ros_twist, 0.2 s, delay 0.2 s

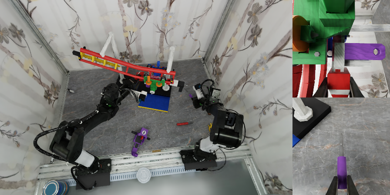R 351 -358 65, 69 24 -69, 33 -95 0, 15. L 387 -3 292, 66 -75 1, 2 1 -100, 32. Camera -129 -4 961, 50 -3 -86, -10 -99 -2

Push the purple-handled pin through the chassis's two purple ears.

right_twist: {linear: {x: 0.000, y: 0.000, z: 0.000}, angular: {x: 0.00, y: 0.00, z: 0.00}}
right_gripper: {position: 0.001}
left_twist: {linear: {x: -0.022, y: -0.003, z: -0.008}, angular: {x: 0.03, y: 0.03, z: -0.02}}
left_gripper: {position: 0.016}
